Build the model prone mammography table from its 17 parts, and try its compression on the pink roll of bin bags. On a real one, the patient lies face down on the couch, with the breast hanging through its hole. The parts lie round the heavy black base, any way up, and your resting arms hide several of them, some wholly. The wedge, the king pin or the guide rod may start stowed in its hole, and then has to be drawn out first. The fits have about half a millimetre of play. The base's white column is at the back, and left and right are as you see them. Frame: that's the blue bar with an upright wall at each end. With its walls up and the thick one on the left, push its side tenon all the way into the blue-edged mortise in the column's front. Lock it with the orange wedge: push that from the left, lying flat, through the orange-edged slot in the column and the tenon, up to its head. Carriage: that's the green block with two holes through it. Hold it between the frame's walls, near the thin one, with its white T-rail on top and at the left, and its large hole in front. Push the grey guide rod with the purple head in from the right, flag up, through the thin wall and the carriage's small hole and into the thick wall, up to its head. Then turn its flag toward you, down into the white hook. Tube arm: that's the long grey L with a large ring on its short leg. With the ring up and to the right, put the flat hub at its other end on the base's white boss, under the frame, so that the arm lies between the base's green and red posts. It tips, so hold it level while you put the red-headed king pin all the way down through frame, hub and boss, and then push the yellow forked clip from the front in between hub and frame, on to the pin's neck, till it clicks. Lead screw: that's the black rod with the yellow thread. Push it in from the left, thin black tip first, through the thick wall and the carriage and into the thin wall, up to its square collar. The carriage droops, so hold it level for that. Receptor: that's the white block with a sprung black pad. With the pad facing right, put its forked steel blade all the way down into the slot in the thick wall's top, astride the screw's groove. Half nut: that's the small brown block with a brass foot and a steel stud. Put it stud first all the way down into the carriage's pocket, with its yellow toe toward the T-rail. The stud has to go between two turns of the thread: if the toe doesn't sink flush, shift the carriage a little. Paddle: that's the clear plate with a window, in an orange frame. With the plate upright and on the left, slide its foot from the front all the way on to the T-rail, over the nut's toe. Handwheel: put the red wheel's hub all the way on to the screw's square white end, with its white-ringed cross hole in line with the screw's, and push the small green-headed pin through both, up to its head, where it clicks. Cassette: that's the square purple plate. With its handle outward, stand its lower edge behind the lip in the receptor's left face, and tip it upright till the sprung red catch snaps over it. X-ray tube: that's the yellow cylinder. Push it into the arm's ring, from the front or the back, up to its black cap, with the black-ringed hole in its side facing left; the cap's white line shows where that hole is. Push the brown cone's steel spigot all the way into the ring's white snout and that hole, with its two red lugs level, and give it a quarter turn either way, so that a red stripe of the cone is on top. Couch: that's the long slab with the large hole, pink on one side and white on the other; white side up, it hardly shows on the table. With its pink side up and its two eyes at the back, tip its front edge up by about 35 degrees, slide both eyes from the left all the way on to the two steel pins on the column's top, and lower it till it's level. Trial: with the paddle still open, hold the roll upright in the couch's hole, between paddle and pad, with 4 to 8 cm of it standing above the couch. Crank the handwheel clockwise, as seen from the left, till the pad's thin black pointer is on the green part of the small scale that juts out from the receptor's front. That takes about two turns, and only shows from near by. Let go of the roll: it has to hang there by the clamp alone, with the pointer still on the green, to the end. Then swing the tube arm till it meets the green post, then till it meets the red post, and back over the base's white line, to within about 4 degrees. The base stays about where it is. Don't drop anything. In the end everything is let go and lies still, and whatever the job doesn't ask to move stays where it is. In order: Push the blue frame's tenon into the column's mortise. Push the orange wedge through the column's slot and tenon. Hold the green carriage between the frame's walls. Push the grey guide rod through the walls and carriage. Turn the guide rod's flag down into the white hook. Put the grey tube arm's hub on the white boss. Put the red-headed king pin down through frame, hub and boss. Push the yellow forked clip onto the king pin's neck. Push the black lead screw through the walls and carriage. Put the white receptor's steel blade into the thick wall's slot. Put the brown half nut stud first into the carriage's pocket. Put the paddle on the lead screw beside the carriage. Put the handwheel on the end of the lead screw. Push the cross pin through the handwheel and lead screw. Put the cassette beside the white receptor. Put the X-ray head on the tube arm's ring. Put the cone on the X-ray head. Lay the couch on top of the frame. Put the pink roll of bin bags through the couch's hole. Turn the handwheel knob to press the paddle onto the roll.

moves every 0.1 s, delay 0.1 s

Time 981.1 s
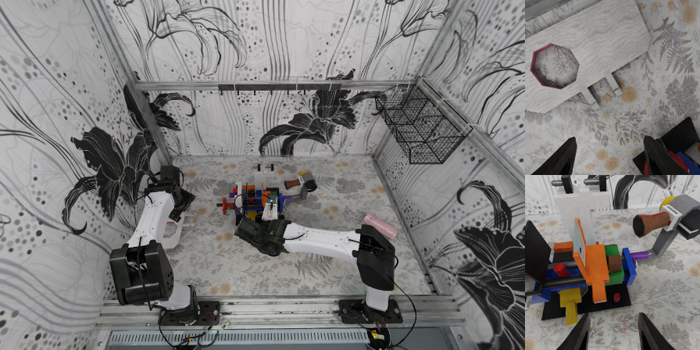C549 R507677362512552585599500485047 L421683370488593534549476584062

L465530457484473502500
L466530455483473502500
L476524464486480502500
L479524465486482502500
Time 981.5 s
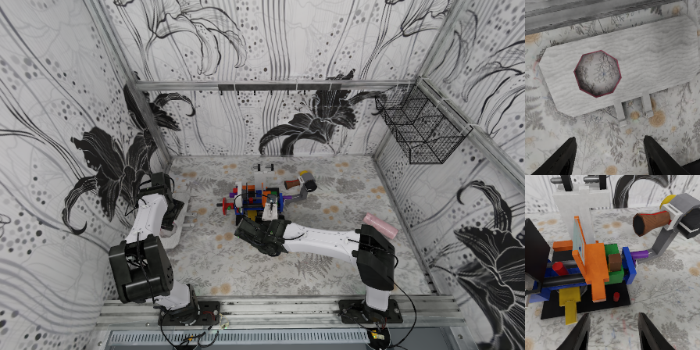C549 R507678362512552584599500486047 L409691361481596519523486596062

L482523466487484502500
L480524464487483502500
L485520470489487502500
R499498500 L489520476491491502500
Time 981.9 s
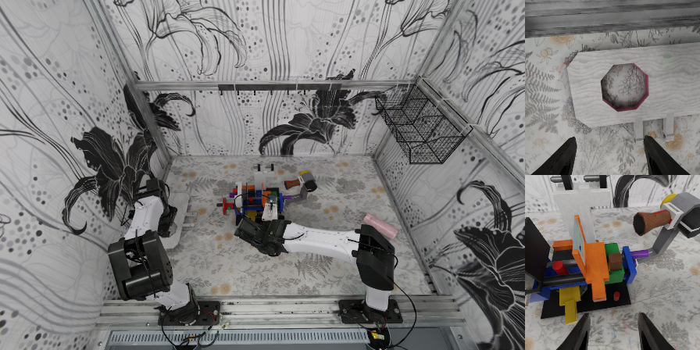C549 R507678362512552584599500486047 L404696355479597509508493599062

L492520481492494501500
L492521482492495501500
L492519483492496501500
L494517484493497501500
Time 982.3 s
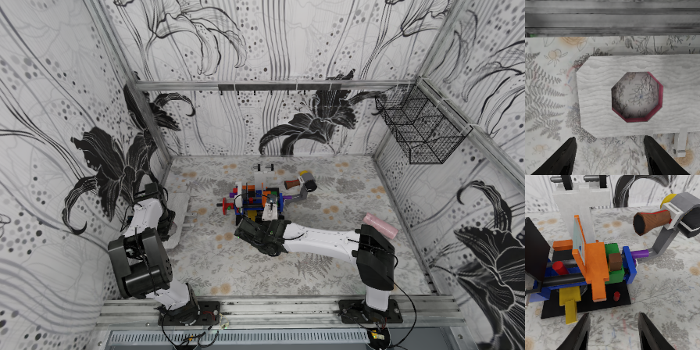C549 R507678362512552584599500486047 L402700353478597506503494600062

L494516484493497502500
L494516484493497501500
L494516483493497501500
L495514484493497501500
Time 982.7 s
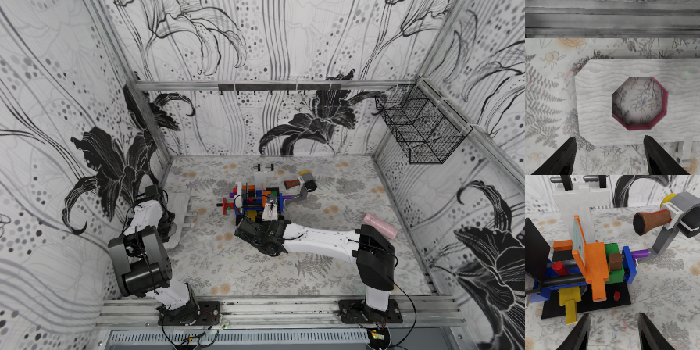C549 R507678362512552584599500485047 L401703353478597506502494600062

L497512484493498501500
L497509485493498501500
L498509484492498501500
L498508484492498501500
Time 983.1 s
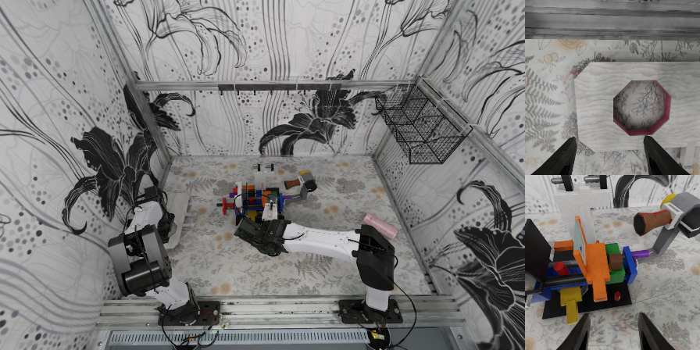C549 R507678362512552584599501485047 L400704353478597506501494600062

L498508483492498501500
L499506485493499500500
L500504488495499500500
L500502493497499500500
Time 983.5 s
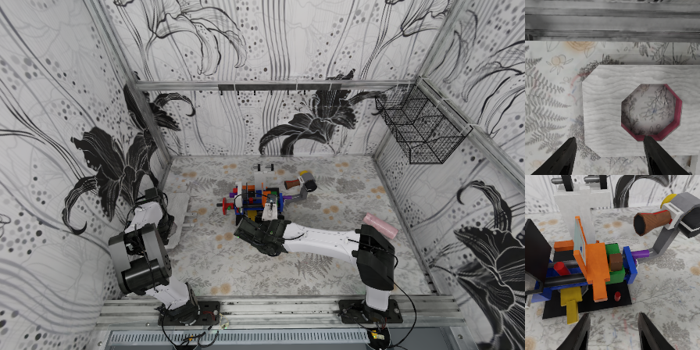C549 R507678362512552584599501485047 L400706350477597502500498600062

L501501496
hold
hold
hold
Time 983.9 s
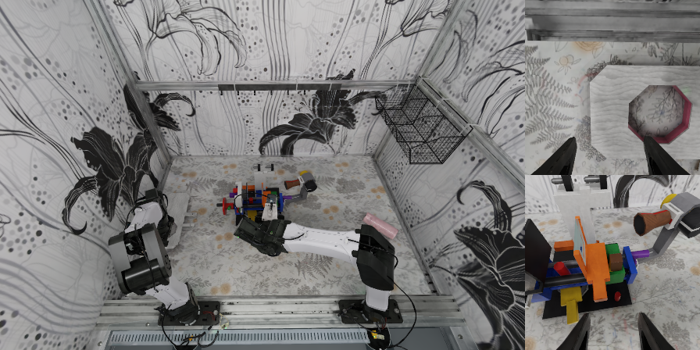C549 R507678362512552584599501485047 L400706349476597500500500600062

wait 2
L499509500
L497518500
L497517501
L494516505
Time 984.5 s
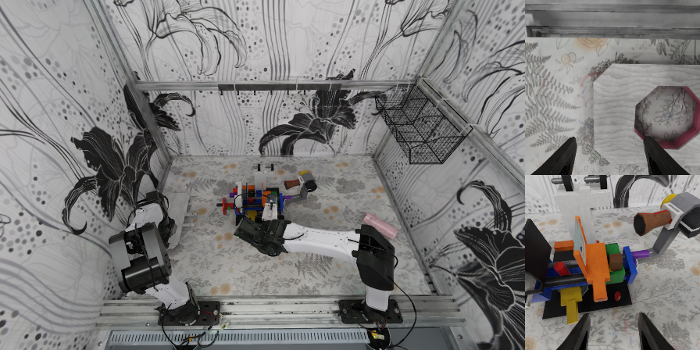C549 R507678362512552584599501485047 L400710347477597497499502600062

L493513508503501501500
L493513508503501500500
L494512507503502500500
L495510507503502500500
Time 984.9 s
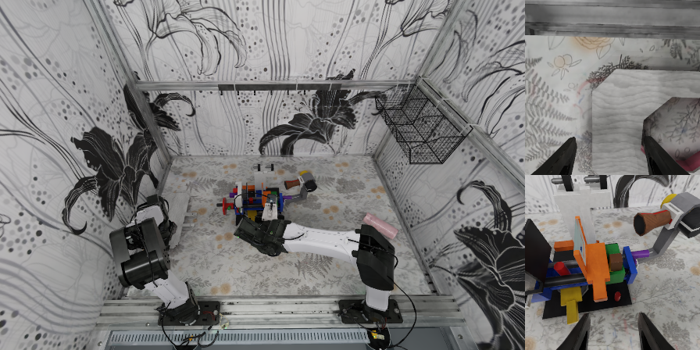C549 R507678362512552584599501485047 L399715347478597497498503600062

L496508507503502500500
L497508507503502500500
L497507506502502500500
L498507506502502500500
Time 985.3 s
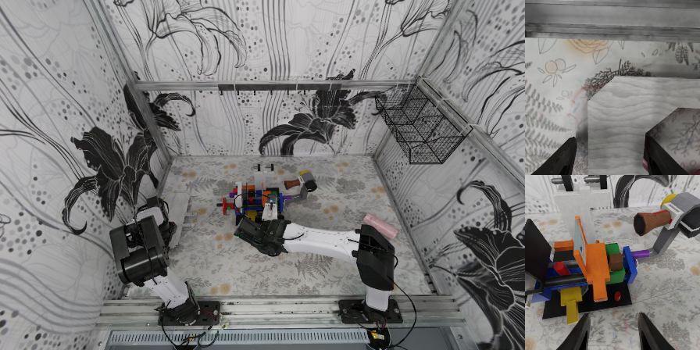C549 R507678362512552584599501485047 L398717347477597497498502600062

L498504506502502500500
L499503505
L500504503
L501505502
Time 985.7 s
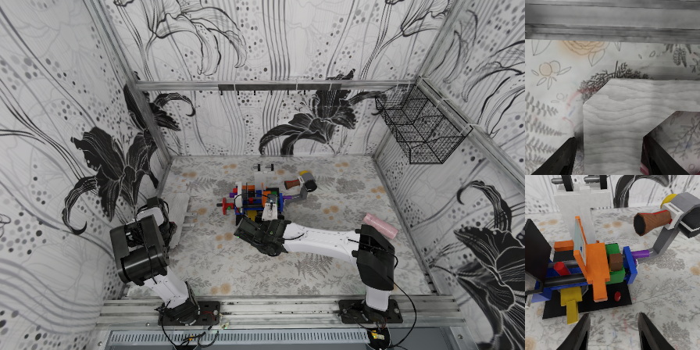C549 R507678362512552584599501485047 L397718348477597498498501600062

L501505501
L501505501
L501505501500502499460
L501505501500502498460
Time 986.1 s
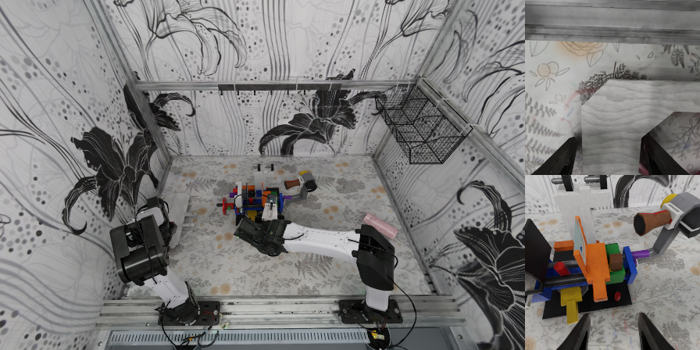C549 R507678362512552584599501485047 L397718348476597499498500600054

L502505499499502498460
L502504499499502498460
L502505499499502498460
L502504499
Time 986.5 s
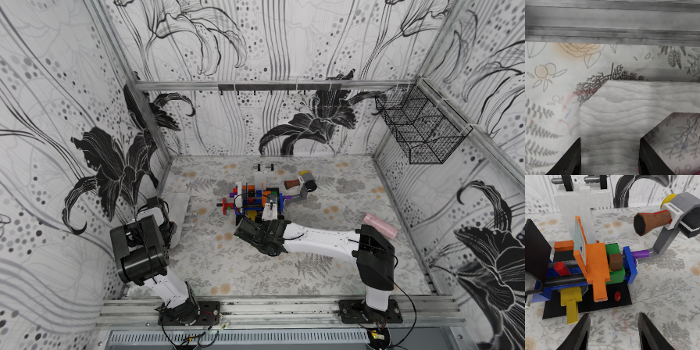C549 R507678362512552584599501485047 L397718348476597500498500600046

L502505499
L502505499
L502505499
L502504499
L502505499
L502505499
L502505499
L502504499
L502505499
L502505499
L502505499
L502505499
R502486502497497500500 L502505499
R504471505494494499500 L502505499
R505464505492493499500 L502505499
R510456503491491499500 L502505499
R515456501490490497500 L502505499
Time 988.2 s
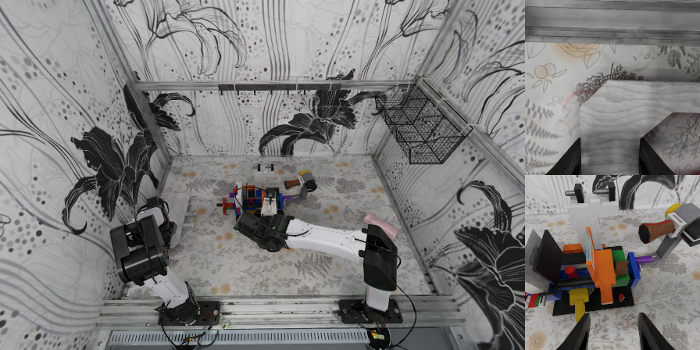C549 R506670363507555583599502490047 L397718348476597500499500600046

R517458498489488496500 L502505499
R514472497491490495500 L502505499
R516474494491489495500 L502504499
R518473492491488495500 L502504499
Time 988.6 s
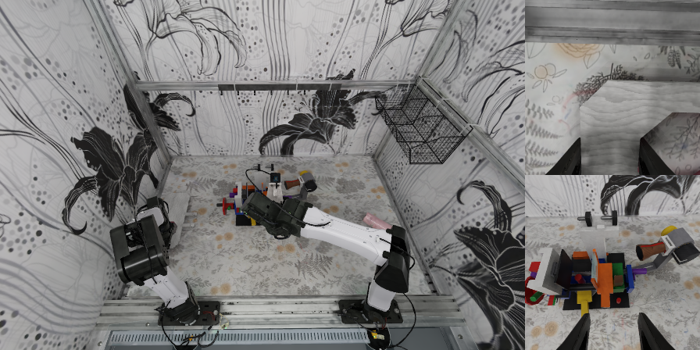C549 R508657364501559581600503497047 L397718348476597500499500600046

R520465492490486496500 L502505499
R518470494493489498500 L502505499
R519470491494489499500 L502504499
R521473487493487497500 L502505499
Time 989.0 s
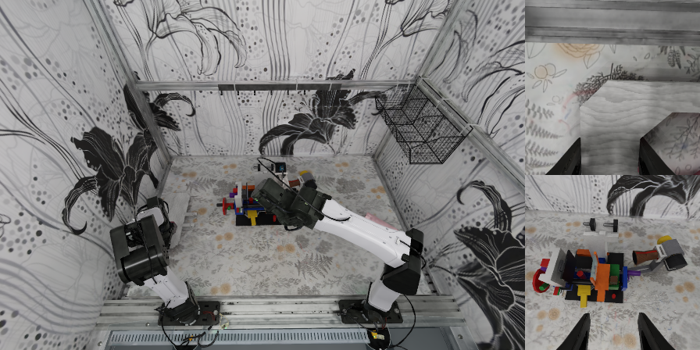C549 R512647363494563577600501507047 L397718348476597500499500600046

R522468486493486498500 L503505499
R518475489494489499500 L502505499
R520474486495488499500 L502504499
R521476484495487498500 L502504499
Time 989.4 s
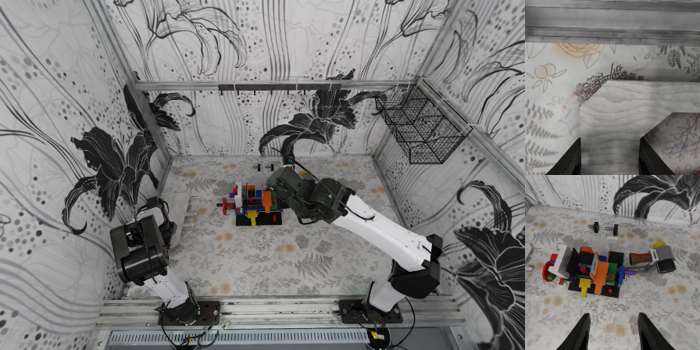C549 R517636360486566574598502517047 L397718348476597500499500600046

R517482487495489498500 L503505499
R526494491492489499500 L504495501500501499490
R534509495488488498500 L505486502
R535516496487489497500 L506482503
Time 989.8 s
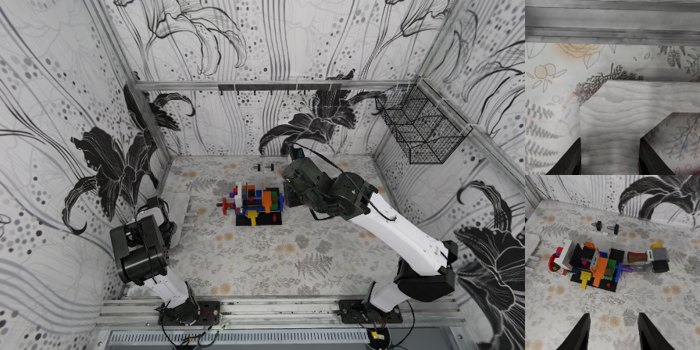C549 R524630358480569570597502525047 L397718348476597500499500600046

R534519490486486499500 L508471503
R531520485485483502500 L510461504
R530521483485483503500 L510457506
R527516480487483506500 L513451512507503501490
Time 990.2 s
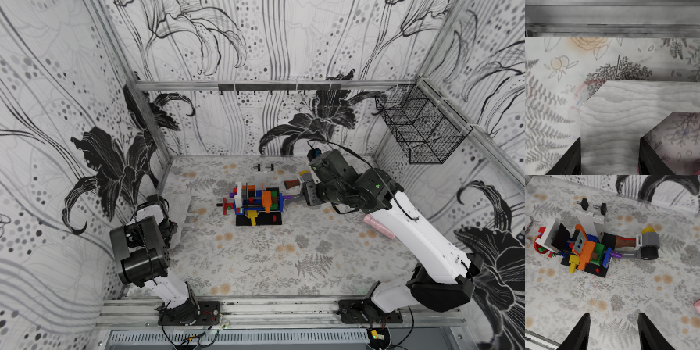C549 R538635358477577559595504531047 L399713347478597495500505600046

R521515476488481509500 L516448516510505501490
R519515473489480510500 L519445518512508500490
R510510479492483508500 L514456516511506500490
R508510473493481511500 L518460520513509499490
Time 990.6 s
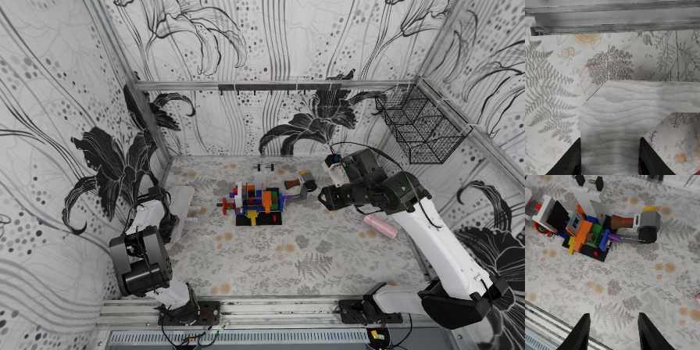C549 R549639353467581548591513539047 L403702349477597500505501600046

R511513469493479515500 L524462523515514498490
R510512473494483513500 L521466524514513498490
R505507470497480516500 L521461527518515499490
R499507467498476519500 L521459528520517500490
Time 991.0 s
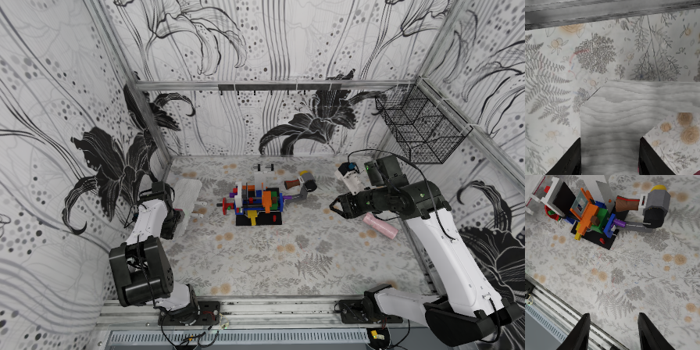C549 R556642347455580540585524547047 L409695351479597508515495599046

R501514467497476521500 L525455529522520501490
R498514468498474523500 L527452531524523502490
R489514473499473525500 L527456530524523503490
R485515479500474527500 L526459529524523503490
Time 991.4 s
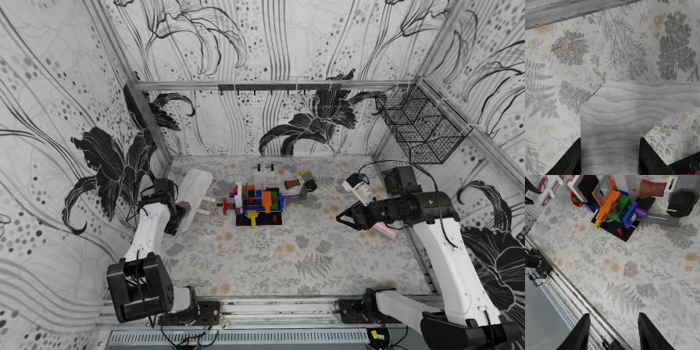C549 R559648340439574529572537559047 L415687355480595523532484593046

R472516486501480524500 L526463526524523504490
R462516493502485520500 L526466524523523504490
R466507497503491515500 L521470522520518503490
R477496501504496512500 L521468523521518503490
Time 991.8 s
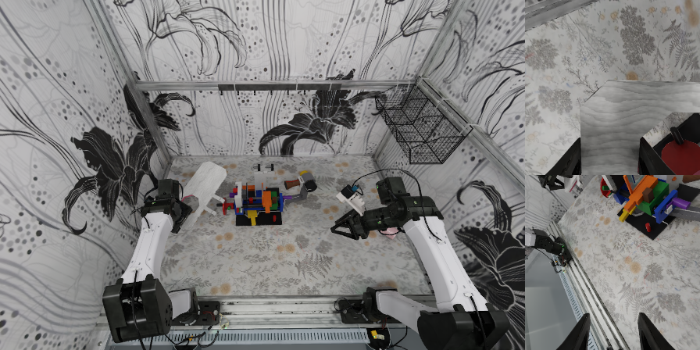C549 R553657336424564514554549569047 L422681358483590540551473582046

R489490503503499510500 L523465522523519503490
R492493500501499508500 L528462521525521504490
R493495497499498507500 L530457521527522504490
R493496495498498507500 L530455521528523505490
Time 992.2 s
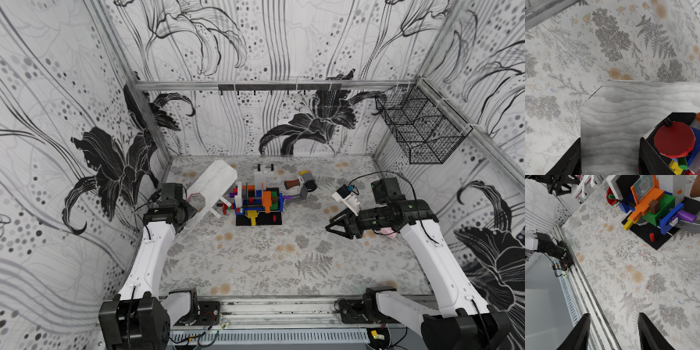C549 R551656338422560517552548571047 L427678359486585552564468570046

R494497495498498506500 L530455519528523505490
R496498495499498504500 L531455518529523505490
R498498497 L533453517529523505490
R499498498 L534453517529523505490
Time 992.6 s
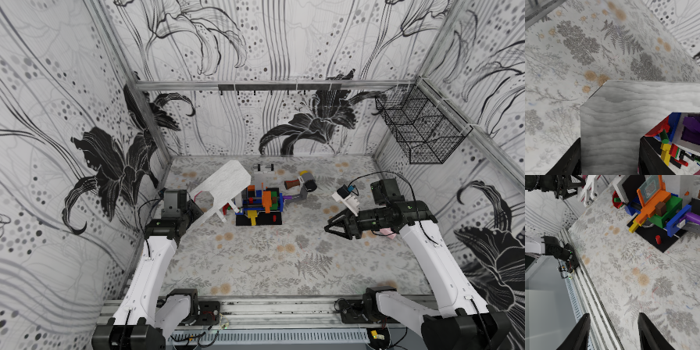C549 R549655337419557515549551571047 L434673360493575566578463550046

L536452518530522505490
L538455518530522505490
L540457517530522505490
L543459518530522505490
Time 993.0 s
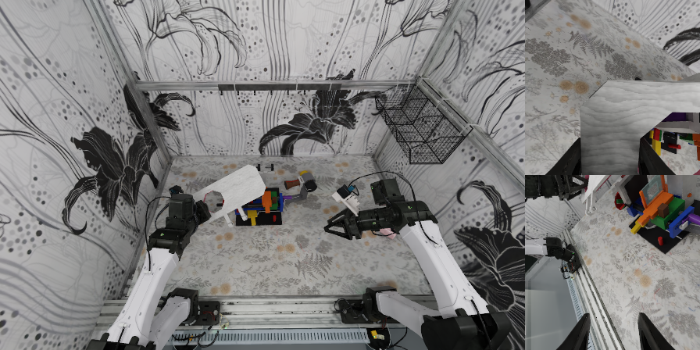C549 R549655337418556514548552571047 L443670361503564577589463527046

L545459519531522505490
L549460519531522504490
L551460519531521503490
L540458517527516500490
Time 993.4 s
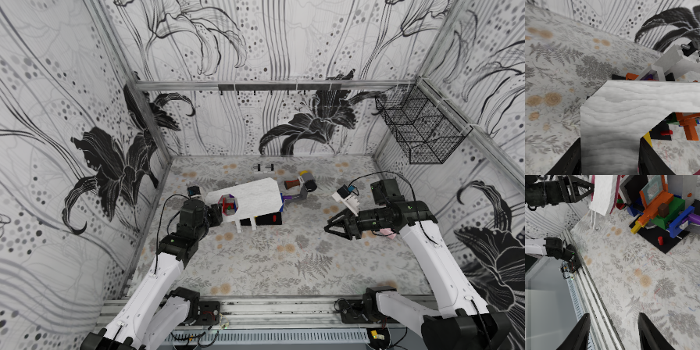C549 R549655337418556514548552571047 L456671363517554582595468501046

L540461517525514499490
L542464515524513499490
L548470513524514499490
L551473509523514498490
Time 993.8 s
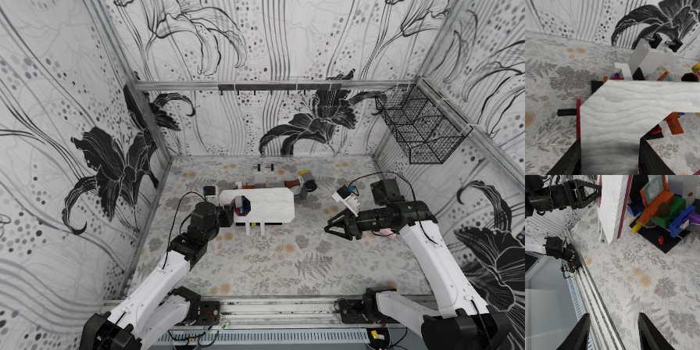C549 R549655337418556514547552571047 L468672366528547584595474483046

L546470508523512496490
L542465507523511494490
L537462506522509493490
L526459507520506492490
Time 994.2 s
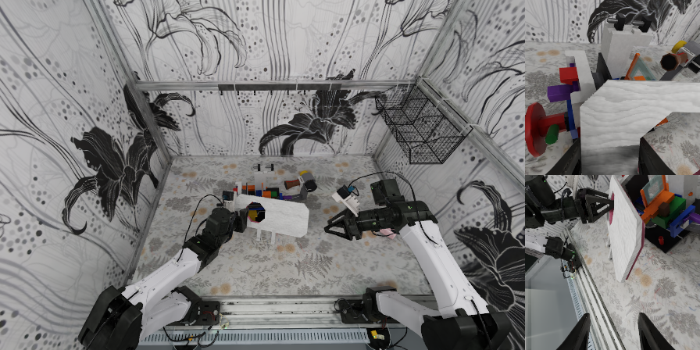C549 R549655337418556514547552571047 L479677365536543583593480470046

L523461505518505491490
L521463504516505491490
L522467502515505492490
L522468501514506492490
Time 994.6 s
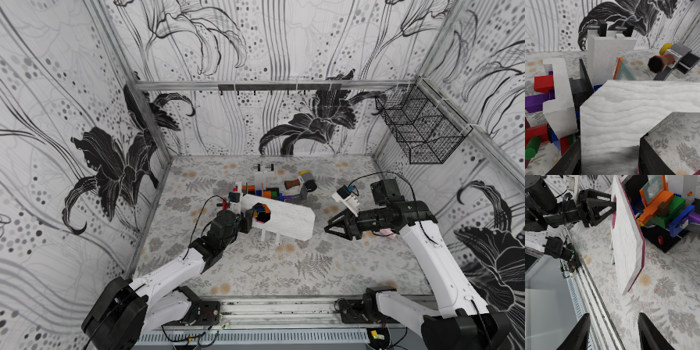C549 R549655337418556514548552571047 L485677365540537584592483464046

L519468502514505492490
L517467502514504491490
L518467502513504491490
L518467501513505491490
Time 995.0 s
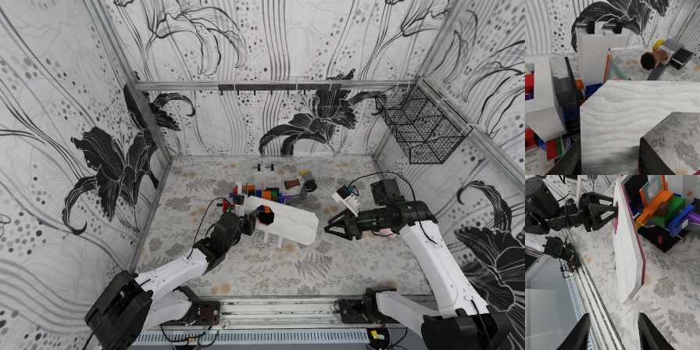C549 R549655337418556514548551571047 L488678364542536583591485460046

L516466502512504491490
L513466503512503491490
L512465503511503491490
L511466503511502491490
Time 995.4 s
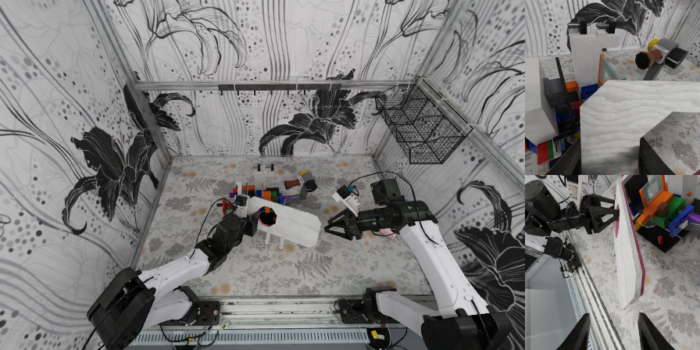C549 R549655337418556514548551571047 L490678364544535583590486458046

L510466503510502491490
L510466503510503490490
L509468503510502491490
L508471503509502492490
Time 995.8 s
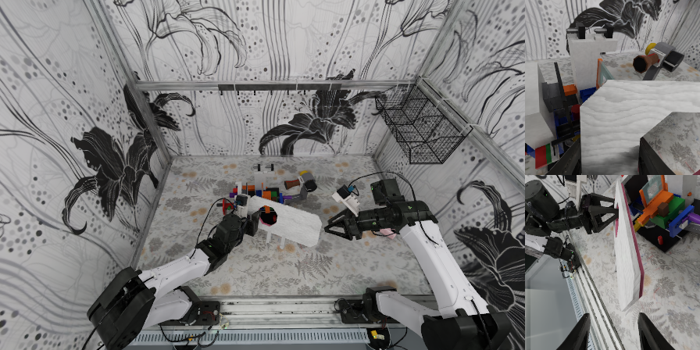C549 R549655337418556514548551571047 L491677364545532584589486458046

L507476502507502493490
L505482501505502495490
L503487500503501497490
L502491500
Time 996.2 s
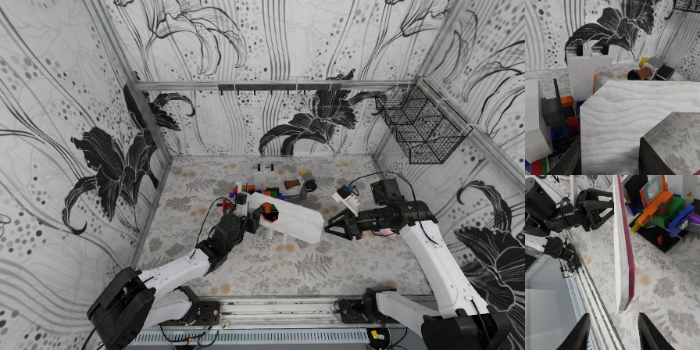C549 R549655337418556514548551571047 L492672365546525585589484456046

L501495500
hold
hold
L500502500
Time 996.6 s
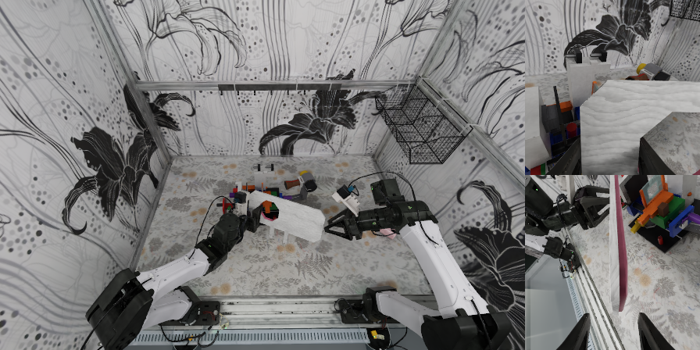C549 R549655337418556514548551571047 L493669365547522585588483456046

L500502500
L500502500
L500502500
L500503500
L500503500
L500503500
L500503500
L500502500
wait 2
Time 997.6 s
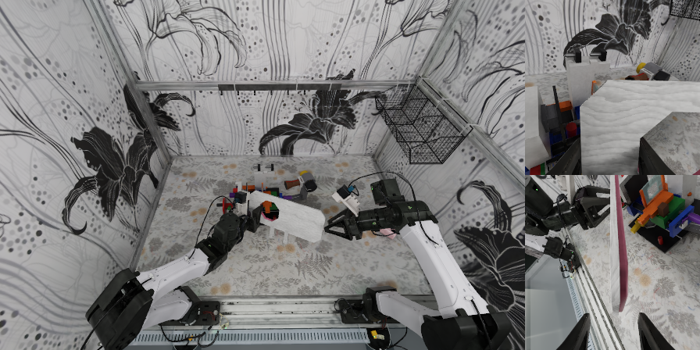C549 R549655337418556514548551571047 L493670365547523585588484455046

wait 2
R494505503501500500500
R487510506503499500500
R483514508503499499500
R485517509502500499500
R490513510
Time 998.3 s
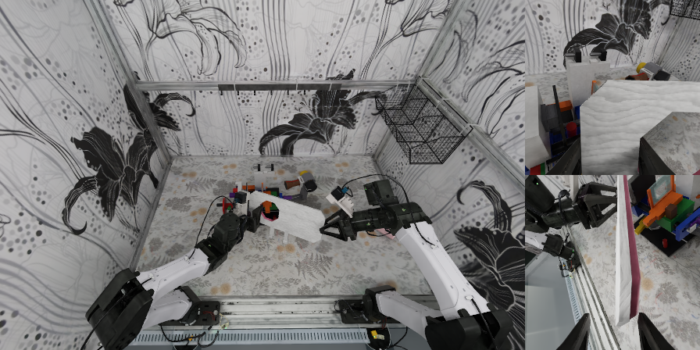C549 R545657337418556512545549575047 L493670365547523585588484455046

R492512510501503500500
R492511508
R492511506
R494509505
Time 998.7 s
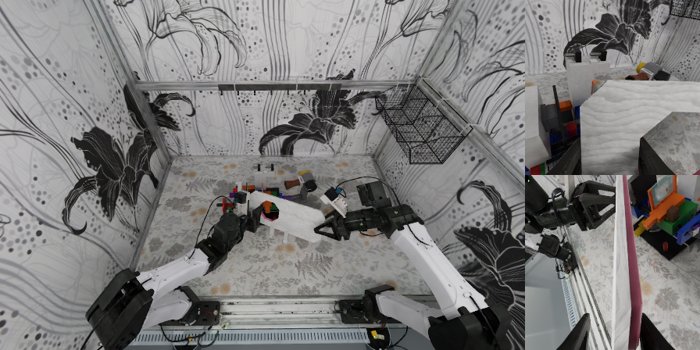C549 R542660338418556513545548575047 L493670365547523585588484455046

R494508505
R494509505
R494509504
R497508504
